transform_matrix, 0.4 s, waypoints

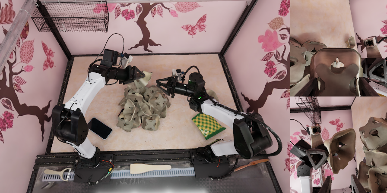R 327 -45 240, 40 91 -13, -9 -10 -99, 29. L 367 58 241, 21 -80 -57, -24 -61 76, 63. Camera -126 47 917, 49 -2 -87, -4 -100 0
right matrix: 0.912 -0.094 0.399 0.327 -0.407 -0.099 0.908 -0.045 -0.046 -0.991 -0.129 0.240; gripper: 0.029
left matrix: 0.948 -0.237 0.213 0.367 0.027 -0.606 -0.795 0.058 0.317 0.760 -0.568 0.241; gripper: 0.063

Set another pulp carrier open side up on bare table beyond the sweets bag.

right matrix: 0.898 -0.027 0.439 0.336 -0.440 -0.010 0.898 -0.036 -0.020 -1.000 -0.021 0.244; gripper: 0.028
left matrix: 0.949 -0.181 0.257 0.365 0.179 -0.361 -0.915 0.055 0.259 0.915 -0.310 0.268; gripper: 0.059
